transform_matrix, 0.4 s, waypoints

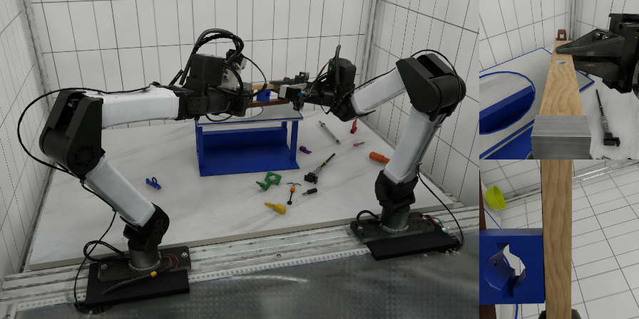R 336 -83 279, 52 85 7, 19 -19 96, 12. L 239 20 289, 67 -69 -27, -71 -70 1, 24. Camera -759 259 685, 85 -19 -49, -22 -98 0
right matrix: -0.830 0.193 0.523 0.336 0.490 -0.193 0.850 -0.083 0.265 0.962 0.066 0.279; gripper: 0.012
left matrix: 0.194 -0.714 0.673 0.239 -0.188 -0.700 -0.689 0.020 0.963 0.007 -0.270 0.289; gripper: 0.024

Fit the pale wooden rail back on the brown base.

right matrix: -0.824 0.201 0.530 0.335 0.500 -0.186 0.846 -0.084 0.268 0.962 0.053 0.277; gripper: 0.000
left matrix: 0.194 -0.717 0.670 0.239 -0.189 -0.697 -0.692 0.020 0.963 0.008 -0.270 0.289; gripper: 0.000
